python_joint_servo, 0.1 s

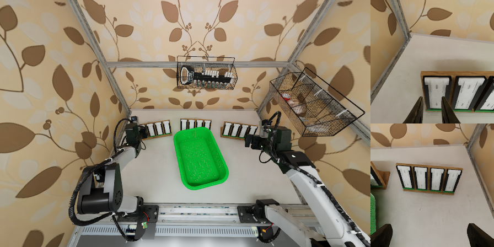R joints 4 58 54 -35 7 5, 318 -305 228, 78 -7 -63, -8 -100 0, 94. L joints 6 87 45 15 -7 -3, 438 368 146, 86 21 -46, 22 -97 -2, 24. Camera -47 61 792, 63 1 -77, 1 -100 -1
right.servo_j([0.061, 1.007, 0.940, -0.607, 0.116, 0.085])
right.gripper.move(0.094)
left.servo_j([0.098, 1.516, 0.777, 0.265, -0.118, -0.048])
left.gripper.move(0.024)

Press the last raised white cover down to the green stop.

left.servo_j([0.084, 1.340, 0.792, 0.083, -0.124, -0.065])
left.gripper.move(0.023)
